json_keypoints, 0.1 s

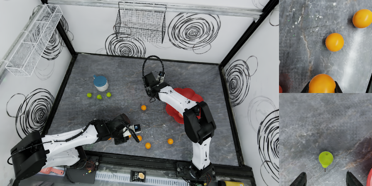R 437 -83 80, 55 -16 -82, -26 -97 1, 54. L 142 74 62, 12 -40 -91, -96 -28 -1, 29. Camera -38 4 896, 48 3 -88, 9 -100 2
{"right": {"points": [371.2, -64.5, 178.4, 446.5, -47.7, 79.4, 427.2, -118.9, 80.1]}, "left": {"points": [127.3, 122.4, 170.4, 118.4, 67.4, 61.3, 165.8, 81.0, 61.7]}}

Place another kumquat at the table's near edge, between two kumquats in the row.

{"right": {"points": [374.8, -62.6, 167.9, 450.2, -47.9, 68.9, 431.0, -117.9, 70.5]}, "left": {"points": [124.6, 121.2, 169.3, 120.3, 68.9, 59.9, 154.2, 77.8, 60.0]}}
